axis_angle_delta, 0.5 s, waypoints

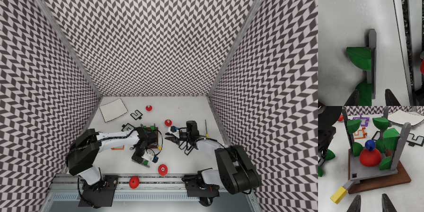R 251 -103 110, 17 93 -34, 98 -18 -1, 25. L 116 72 51, -26 10 -96, -91 32 28, 32. Camera -45 -55 799, 63 1 -77, 0 -100 -1

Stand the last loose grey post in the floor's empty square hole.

right position: 0.0 0.0 0.0; rotation: -0.43 -0.88 0.19 0.2; gripper: 2.6
left position: -0.5 0.0 -1.7; rotation: -0.89 -0.45 0.04 0.5; gripper: 3.2
